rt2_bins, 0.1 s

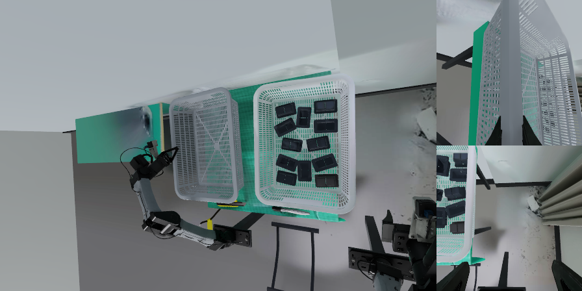R 273 -350 308, 48 2 -88, 2 -100 -1, 92. L 445 520 155, 65 -59 -47, 2 -61 79, 18. Camera 469 -217 1038, -1 49 -87, -3 -87 -49

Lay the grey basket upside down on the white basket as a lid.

0 128 128 128 128 128 128 0 127 128 134 130 130 130 255
